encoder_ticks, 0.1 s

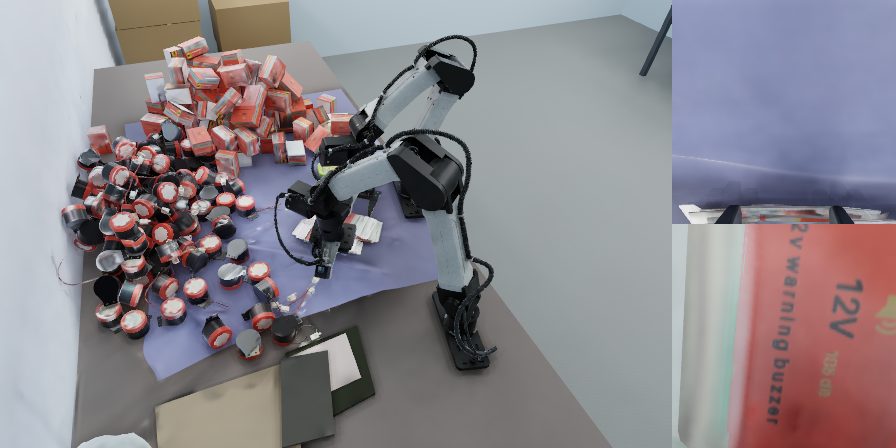R joints 8 69 28 -41 -13 -57, 175 -167 15, 10 24 -96, 91 -41 -1, 90. L joints -39 110 69 -47 16 -107, 238 -24 20, -14 -24 -96, 92 -38 -4, 39. Camera 346 787 886, -9 -72 -69, -99 12 0
2136,2837,2365,1583,1898,1394,90,1605,3296,2836,1511,2232,828,39

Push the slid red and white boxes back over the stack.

2116,2846,2374,1565,1903,1358,91,1613,3296,2830,1531,2228,842,41
